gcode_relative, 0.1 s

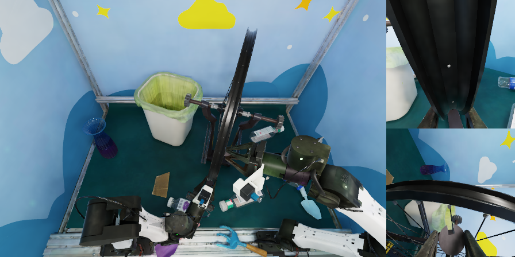R 165 -39 414, 43 87 -25, 19 18 97, 32. L 168 -4 214, 86 -49 15, -47 -87 -13, 30. Camera -101 86 870, 61 -4 -79, -3 -100 3

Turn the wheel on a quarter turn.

T1 G91 G1 X0.4 Y-0.2 Z-0.5 A0.0 B0.0 C0.0 S27.4
T2 G91 G1 X0.0 Y0.0 Z0.0 A0.0 B0.0 C0.0 S26.2
